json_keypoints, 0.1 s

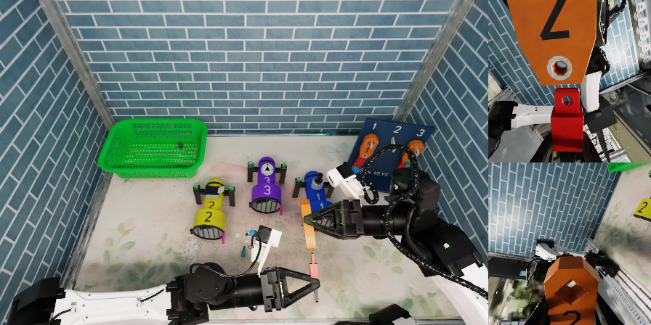R 156 -87 372, 8 98 -18, 32 -19 -93, 40. L 51 -80 333, 5 -98 17, -39 14 91, 24. Camera -106 45 886, 63 0 -78, -1 -100 0
{"right": {"points": [146.2, -205.0, 393.3, 146.9, -81.6, 399.7, 165.8, -93.2, 344.3]}, "left": {"points": [44.7, 38.1, 311.7, 42.5, -76.9, 352.3, 59.6, -82.9, 312.8]}}

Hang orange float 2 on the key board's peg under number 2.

{"right": {"points": [144.6, -205.8, 406.5, 152.4, -85.8, 399.3, 160.3, -89.1, 381.3]}, "left": {"points": [47.2, 36.7, 320.9, 49.3, -79.5, 352.7, 57.0, -82.6, 334.5]}}
